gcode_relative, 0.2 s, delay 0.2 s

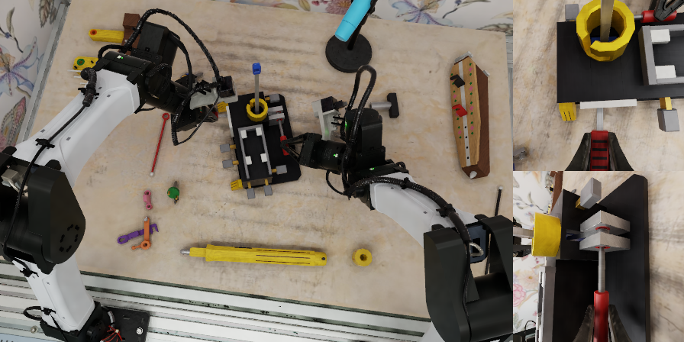R 412 -30 39, 26 83 -50, 18 -55 -81, 12. L 449 139 70, 13 -53 -84, -97 -24 1, 16. Camera 159 1 764, 25 4 -97, 13 -99 -1

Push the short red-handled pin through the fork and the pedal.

T1 G91 G1 X3.7 Y0.8 Z-0.2 A0.0 B0.0 C0.0 S0.0
T2 G91 G1 X0.0 Y0.0 Z0.0 A-0.1 B0.0 C0.0 S0.0
